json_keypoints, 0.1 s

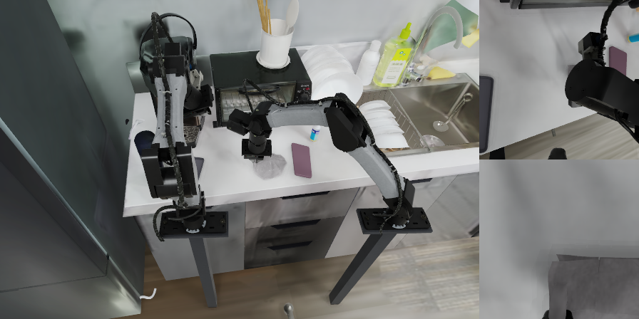R 248 110 23, 15 2 -99, -5 -100 -3, 8. L 222 256 278, 38 -39 -84, -6 -92 39, 0. Camera -481 180 902, 64 -1 -77, -2 -100 0
{"right": {"points": [229.3, 106.9, 141.2, 248.5, 124.0, 23.1, 247.2, 95.6, 22.2]}, "left": {"points": [176.7, 302.8, 378.5, 221.6, 247.2, 281.6, 222.9, 265.6, 273.7]}}

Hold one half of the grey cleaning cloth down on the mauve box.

{"right": {"points": [219.5, 109.3, 147.6, 237.6, 119.8, 28.8, 236.3, 95.7, 29.0]}, "left": {"points": [176.5, 302.8, 378.6, 221.5, 247.2, 281.7, 222.8, 265.6, 273.8]}}
